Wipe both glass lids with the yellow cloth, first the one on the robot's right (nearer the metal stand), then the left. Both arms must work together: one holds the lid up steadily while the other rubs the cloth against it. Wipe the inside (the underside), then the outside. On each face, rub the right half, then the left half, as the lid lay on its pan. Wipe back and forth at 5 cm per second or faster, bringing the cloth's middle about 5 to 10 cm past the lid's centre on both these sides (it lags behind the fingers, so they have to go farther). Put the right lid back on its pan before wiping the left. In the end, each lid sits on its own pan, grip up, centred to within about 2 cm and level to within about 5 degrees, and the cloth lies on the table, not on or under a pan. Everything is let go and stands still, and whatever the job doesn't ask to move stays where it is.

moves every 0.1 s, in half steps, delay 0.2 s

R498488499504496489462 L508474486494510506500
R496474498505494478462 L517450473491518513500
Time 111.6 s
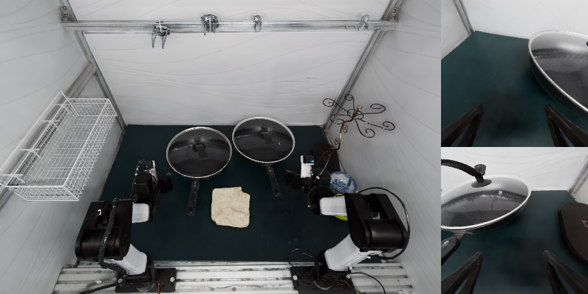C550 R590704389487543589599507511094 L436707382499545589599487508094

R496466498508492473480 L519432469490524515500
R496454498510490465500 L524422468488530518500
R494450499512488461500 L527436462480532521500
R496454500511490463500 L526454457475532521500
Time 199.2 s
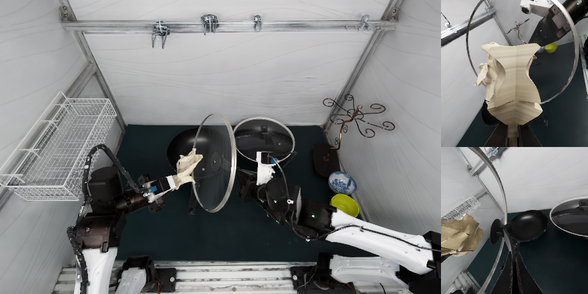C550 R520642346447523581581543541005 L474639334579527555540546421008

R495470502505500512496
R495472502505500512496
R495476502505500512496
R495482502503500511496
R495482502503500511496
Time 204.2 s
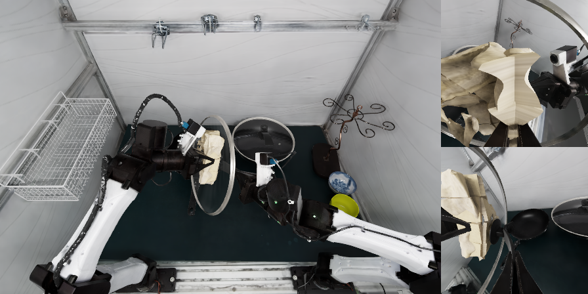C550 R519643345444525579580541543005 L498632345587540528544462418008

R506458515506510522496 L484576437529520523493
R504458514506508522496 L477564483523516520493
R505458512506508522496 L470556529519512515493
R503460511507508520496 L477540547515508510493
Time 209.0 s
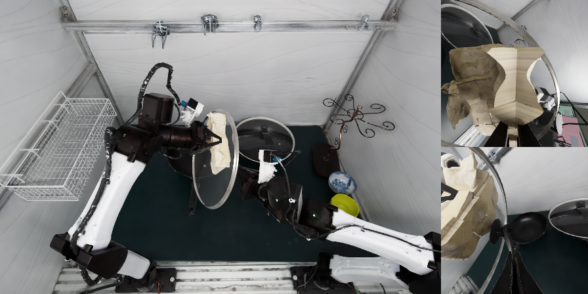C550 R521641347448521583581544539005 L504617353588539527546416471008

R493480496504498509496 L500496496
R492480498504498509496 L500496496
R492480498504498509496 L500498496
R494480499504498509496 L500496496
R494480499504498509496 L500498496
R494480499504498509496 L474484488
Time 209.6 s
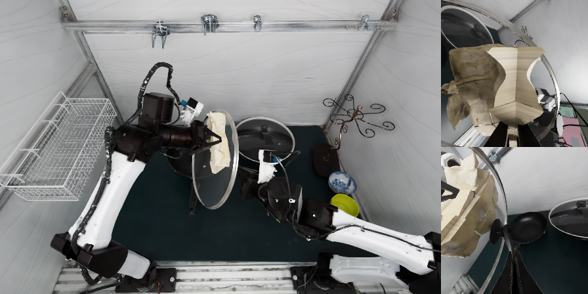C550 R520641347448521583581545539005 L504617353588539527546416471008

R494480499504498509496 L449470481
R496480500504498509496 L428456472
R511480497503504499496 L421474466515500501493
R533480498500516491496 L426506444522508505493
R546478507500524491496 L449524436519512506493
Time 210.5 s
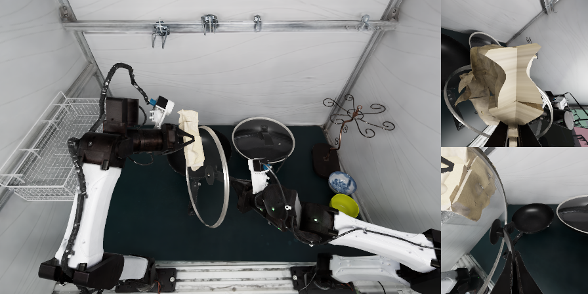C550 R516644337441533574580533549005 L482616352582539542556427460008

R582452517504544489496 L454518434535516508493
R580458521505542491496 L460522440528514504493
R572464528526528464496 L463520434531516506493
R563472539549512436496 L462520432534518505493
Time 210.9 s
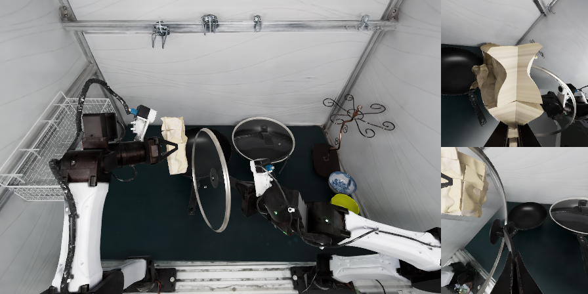C550 R520640333445538575584526548005 L470620348577537552563440450008

R559476542552510435496 L471518436529518502493
R555472541564498416496 L502512446528524506493
R550468541573490403496 L531508455528532511493
R550466541584482388496 L539504462532530517493
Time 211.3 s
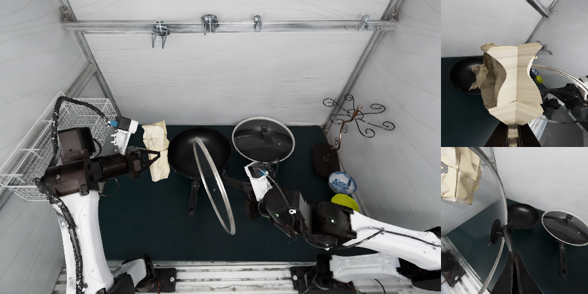C550 R521640333448539575580491560005 L460623345573536558568455442008

R550464541590478381496 L538504468534528521493
R549464540593476375496 L531506476535524524493
R549464540594474374496 L526508482537520525493
R549464540595474372496 L523510487536520526493
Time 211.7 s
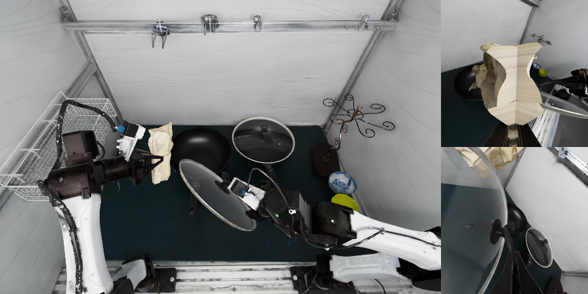C550 R520639333446539575539433563005 L463624344575536555565475428008

R549464540596474370496 L522510489536518526493
R550464541596472370496 L522508489537518529493
R550466541597472368496 L522512489537518529493
R537468532578484390496 L520510488537518529493
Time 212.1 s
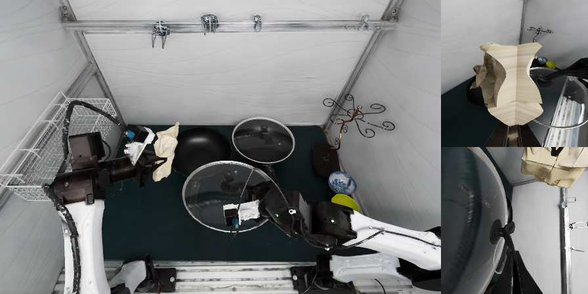C550 R518638332445538574483408535005 L465626345573538557563496422008

R524470522559496413496 L519512490537518529493
R512474516543506430496 L519512490537518529493
R508488515534512434496 L519512490537518529493
R513506518530516432496 L541508495524518522493
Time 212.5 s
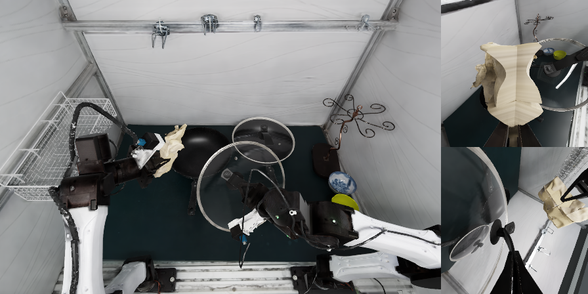C550 R514635328442538572439421493005 L467628346570539560555524420008

R522516523529520429496 L564502500510520515493
R530516525532522429496 L581500506500520509493
R533512527535522428496 L579498514494514506493
R546506537534526441496 L570498518492508502493
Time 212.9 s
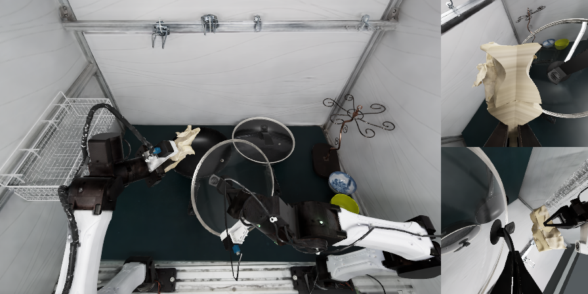C550 R505636322443546568426436481005 L475628347572541556541540418008

R560504549532530454496 L560494510493506501493
R572502560530534462496 L546488503494504499493
R575500564531536464496 L530480491
R571496562532536467496 L526482489496504495493
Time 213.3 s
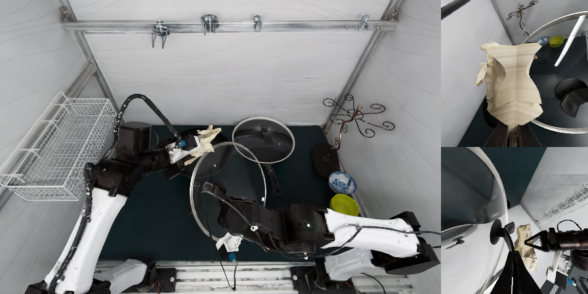C550 R502637318445550567420444476005 L486630353572547551535539415008

R568496562531534469496 L526490487493504496493
R566496559530534471496 L531492485493506496493
R560496553528532474496 L526494485493506496493
R554494543526528478496 L523492483494506494493
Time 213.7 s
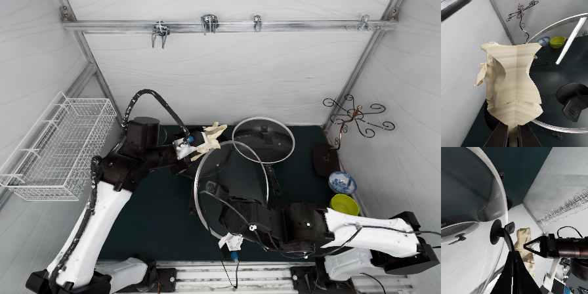C550 R504638321449551569417449477005 L490629355571548551535539415008

R545492531521522482496 L523488483494508494493
R537490525518518487496 L523488483494508494493
R529488523515516492496 L524488481494508494493
R523488520515514494496 L516492479494506494493
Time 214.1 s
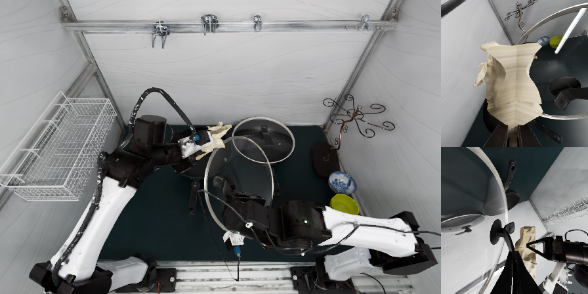C550 R507638324457551574412456479005 L493629356572549550533539414008

R518490517513512498496 L512490477494506494493
R514492512510510499496 L508490477494506494493
R509494509507506499496 L509490475495506493493
R504498505 L507492474494506494493
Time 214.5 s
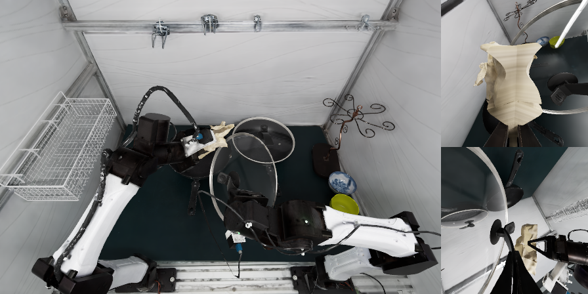C550 R509637325461548579411459481005 L494629357572549550533539414008

L507494474494506494493
L507494474494506494493
R500504500 L505494478496506495493
R500504500 L502494480496504495493
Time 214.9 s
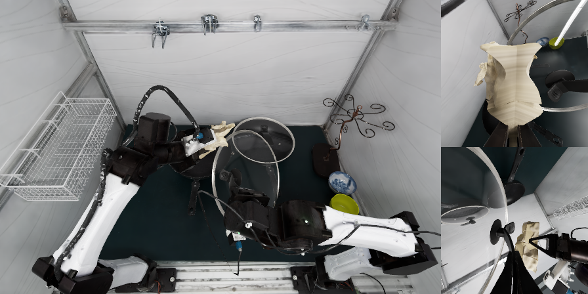C550 R510637326463547580411459482005 L494629356572549549533538414008

R500504500 L499496486
R500504500 L500500491
R501504498
L499504502
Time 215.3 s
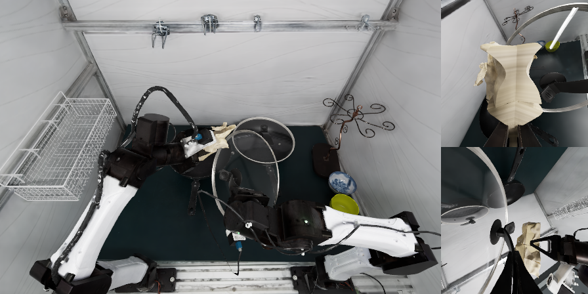C550 R510637326462546580410459482005 L495628353574548547532536412008

L501504503
L501504503
L501504503
L501504503
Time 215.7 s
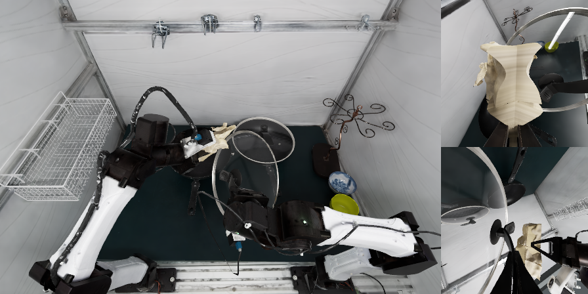C550 R510637326463547580410460482005 L495628353574548547532536412008

L501504503
L501504503
L501504503
L500504504
L500504504
L500504504
L498502504
L500504504
L528512504495508504493
L558520502489518508493
L572520503488522509493
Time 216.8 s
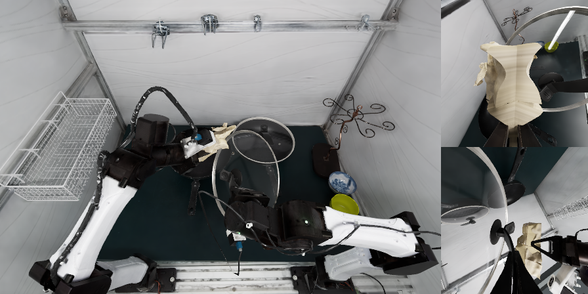C550 R510637326462546580410459482005 L495628353575548546532535412008

L577504501487520511493
L574486495487518511493
L575472493488516509493
L533510502483510502493
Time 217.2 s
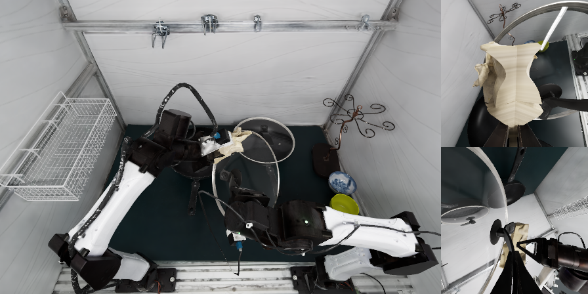C550 R510637326463546580411459482005 L508632354577555533520529406008

L493552512477502496493
L466580516471500491493
L481538531471494491493
L509482537474494488493
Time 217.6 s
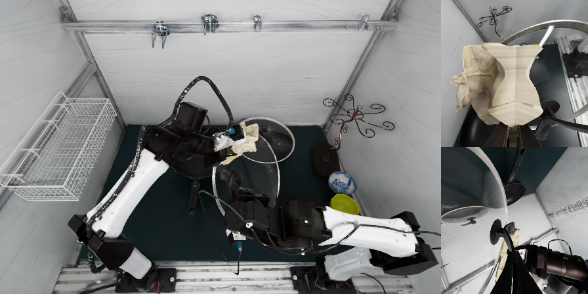C550 R510637327463547580411459483005 L513637356577559523514519403008

L542440507474490493493
L556434473470488497493
L522482460467486493493
R496498498 L483530468466484488493
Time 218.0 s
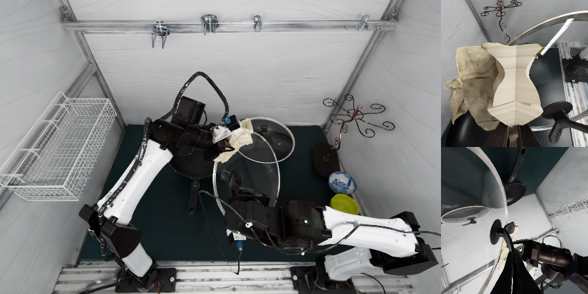C550 R511637327464546581410459483005 L517632361579558522521509403008

R495498497 L448572487465482485493
R497494501 L455558494473486487493
R498492504 L464550499479488484493
R498492504 L468548496482488479493
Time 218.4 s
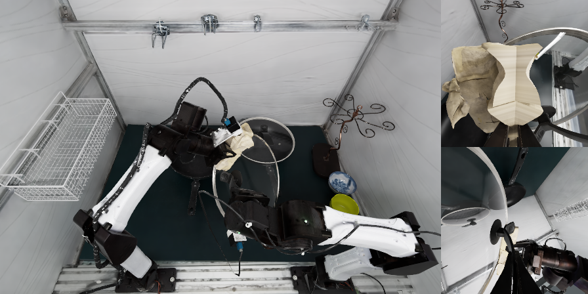C550 R510638326463548579410460482005 L513639357580557519529492404008

R498492504 L457566490477484479493
R498492504 L467550493481488485493
R498492504 L475546487483488481493
R498492504 L477548479484486480493
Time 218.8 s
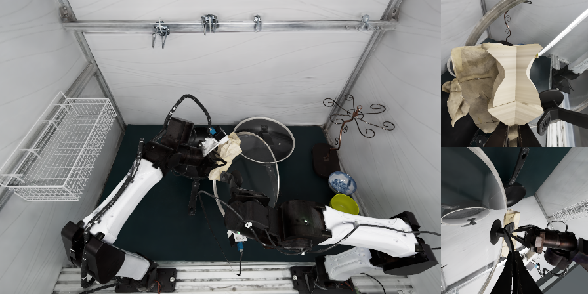C550 R510638326463548579410460482005 L507647356583552520534482407008

R498492504 L467568468479482480493
R498492504 L477550476481486485493
R499492502 L487542474483488481493
R499494502 L489542469484486480493
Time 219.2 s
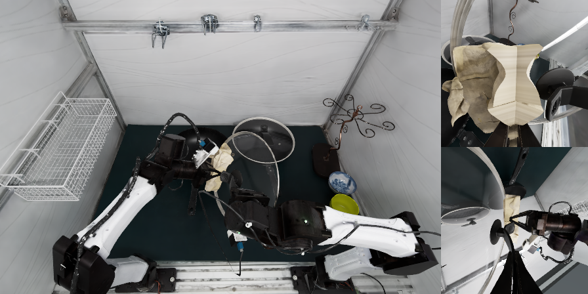C550 R510638326463548579410460481005 L502659351585547523540470413008

R497496501 L485560453480482478493
R497496501 L488542464482488483493
L500520462478482481493
L511506454476478478493
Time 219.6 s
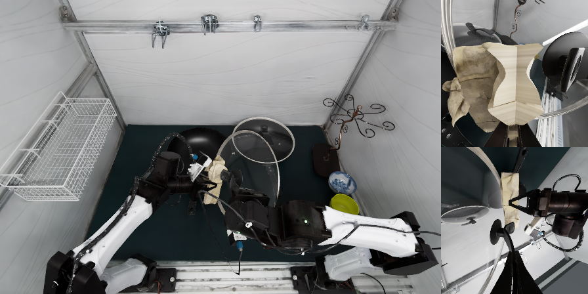C550 R510637327463546581410460482005 L500669345587542526544459420008

R499502497 L513472493485490490493
R499504497 L509432546498504504493
R499506497 L515390594515514515493
R497512494495496497496 L522382598526524523493
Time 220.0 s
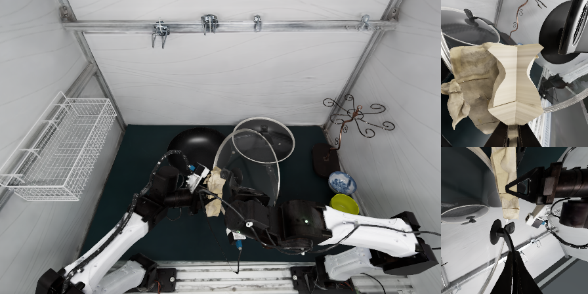C550 R511635327464544582410459483005 L501667342588540527545450426008

R489518487489492499496 L530382571533530527493
R485522482487488500496 L538380552537534529493
R485522482488488498496 L549386531535534533493
R491518488491492495496 L560400512530532537493
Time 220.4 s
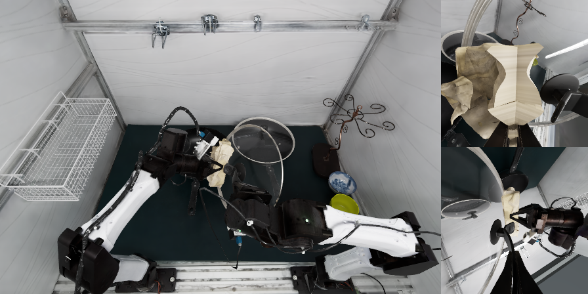C550 R511635328465543583410459484005 L507646360586546523542465416008

R497512494496496495496 L528458506504516525493
R498510495497496494496 L492510511483500511493
R499508497 L459566491468488501493
L453582477466482491493
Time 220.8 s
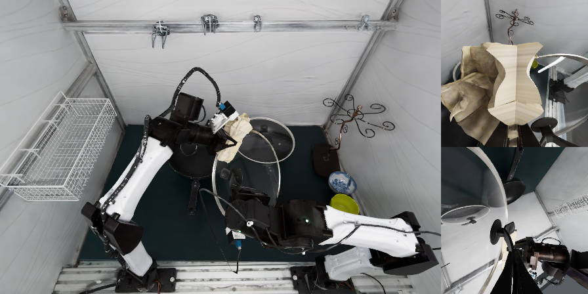C550 R510636327463546580411457483005 L516631364584551520535479409008

R508492507505504498496 L454584463471480486493
R513472514513508505496 L470550472482484488493
R515466522515512506496 L480540471484486484493
R517466523515512506496 L482544465483484481493
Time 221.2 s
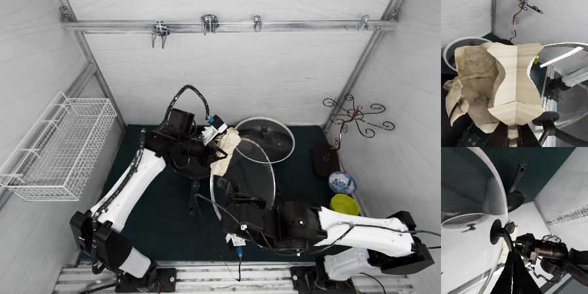C550 R508642324461554575410461481005 L508644360583552520542465416008

R516468520515512506496 L477564451477482480493
R515468519514510508496 L482552458478486486493
R513472514511508508496 L491544458479486484493
R510478510505506507496 L494542453480484482493
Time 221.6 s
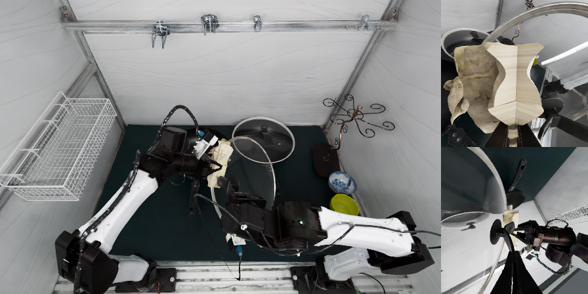C550 R509640325462551577410462481005 L504654353585547524546455424008

R504488505502504505496 L492560436474482481493
L496544450478486486493
R497504501 L506530451481482485493
R496508498 L512524449480478482493
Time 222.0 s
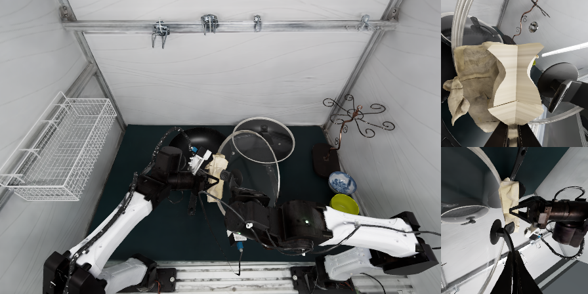C550 R510636326463546581410460481005 L502663344587542526548444433008

R496510498 L513528439480478482493
R495510497 L507494488466480486493
R496508495 L501454548458478489493
R496510495 L508458532462476486493
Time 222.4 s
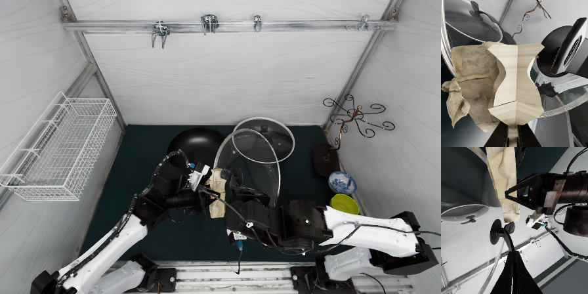C550 R511636327463546581410460482005 L504667336587539530548436441008

R494516490495496497496 L515480485472476485493
R489520483493492496496 L514506432478476486493
R488518484493492496496 L512506440484482487493
R490514492495496497496 L498490504479484489493
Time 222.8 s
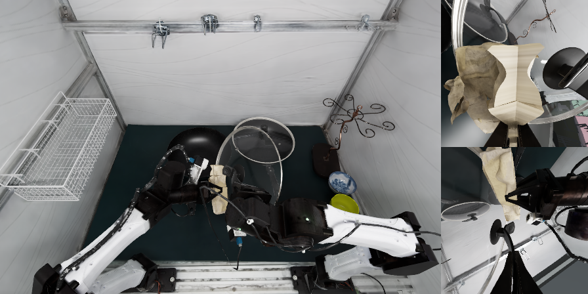C550 R511635328465544582410459484005 L505664338586540532550424459008

R496510498 L487476561474484493493
R497508501 L485462583473488492493
R496508498 L488464568481490494493
R494510494 L497478519490492492493
